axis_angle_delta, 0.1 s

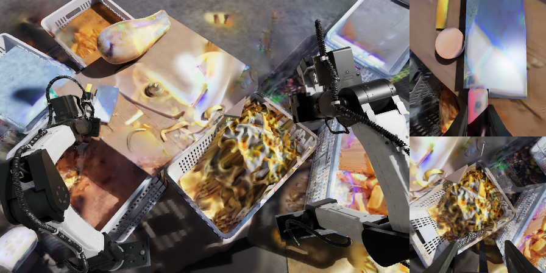R 280 -285 631, 46 2 -89, 3 -100 -1, 54. L 464 378 402, 54 8 -84, -22 -95 -23, 24. Camera -11 2 1227, 39 -3 -92, -16 -99 -3

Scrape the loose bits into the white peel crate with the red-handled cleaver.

right gripper: 5.5
left position: 1.8 2.5 3.7; rotation: 0.74 -0.65 -0.18 9.0; gripper: 0.0
